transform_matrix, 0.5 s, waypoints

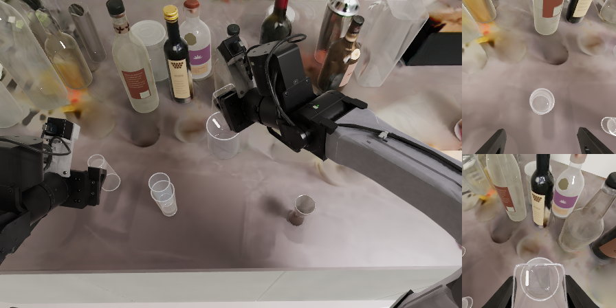R 409 -18 213, 66 46 -59, 58 -82 1, 50. L 288 264 138, 69 -11 -72, -16 -99 0, 75. Camera 3 3 702, 49 -4 -87, -3 -100 3
right matrix: 0.478 0.576 0.663 0.409 0.346 -0.818 0.460 -0.018 0.807 0.009 -0.590 0.213; gripper: 0.050
left matrix: 0.709 -0.160 0.687 0.288 -0.116 -0.987 -0.110 0.264 0.696 -0.002 -0.718 0.138; gripper: 0.075

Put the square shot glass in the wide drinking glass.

right matrix: 0.500 0.585 0.639 0.415 0.374 -0.811 0.449 -0.015 0.781 0.014 -0.625 0.188; gripper: 0.007
left matrix: 0.712 -0.169 0.681 0.324 -0.121 -0.986 -0.118 0.257 0.692 0.002 -0.722 0.112
